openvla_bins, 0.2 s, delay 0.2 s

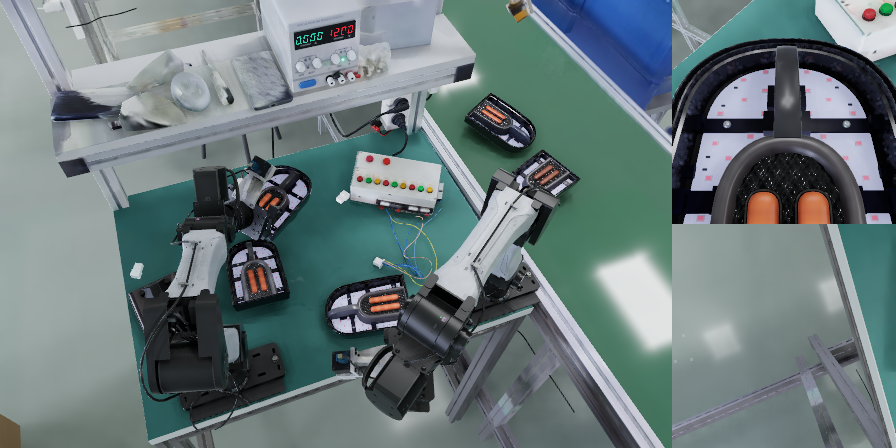R 99 248 886, -12 49 86, 2 -87 50, 78. L -143 -39 1118, 42 -23 88, 83 48 -27, 64. Camera 1031, 0 -59 -81

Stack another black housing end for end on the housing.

128 128 128 128 128 128 213 147 139 119 127 138 145 64
